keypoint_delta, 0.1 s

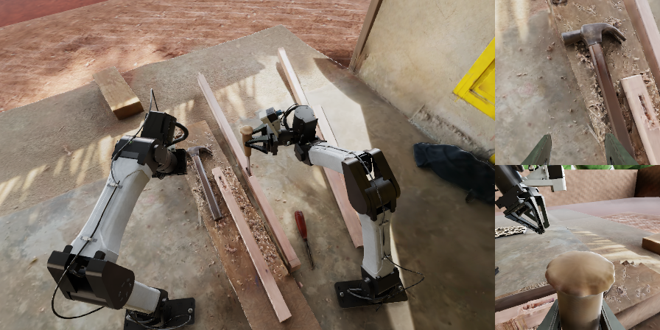R -16 657 541, -100 1 -9, -9 6 99, 31. L -231 639 430, -5 89 45, 99 1 10, 49. Camera 892, -2 83 56, 100 3 0

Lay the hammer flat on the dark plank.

R499510499499500510501499490 L500500500504500501496500500
